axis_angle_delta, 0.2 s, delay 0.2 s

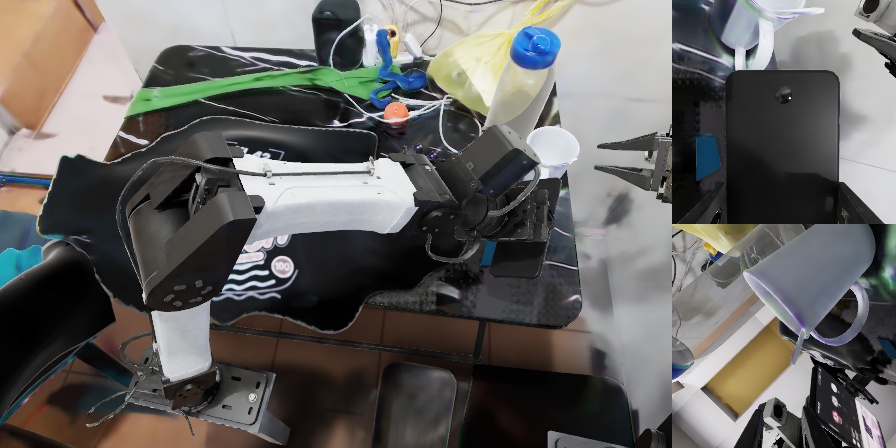R 406 -231 153, 23 91 -33, -69 -9 -72, 28. L 291 -125 128, 35 -61 -71, -18 -79 59, 73. Camera -81 10 727, 47 18 -86, 21 -97 -9

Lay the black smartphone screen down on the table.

right position: 1.8 -1.3 -1.5; rotation: 0.00 1.00 -0.06 18.3; gripper: 2.7
left position: -1.0 1.6 -4.2; rotation: 1.00 -0.05 0.00 25.3; gripper: 6.2
